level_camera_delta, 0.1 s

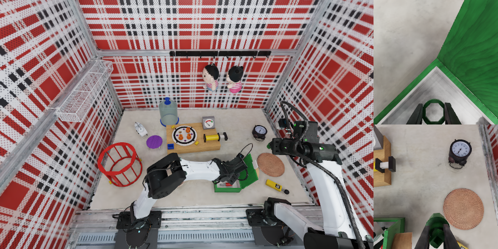R 408 590 396, -1 77 63, 100 2 -1, 17. L 239 782 349, 40 82 40, 70 0 -71, 26. Camera 837, 0 75 66, 100 -1 0

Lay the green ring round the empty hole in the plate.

R500500500500500500486 L500503500501500500488
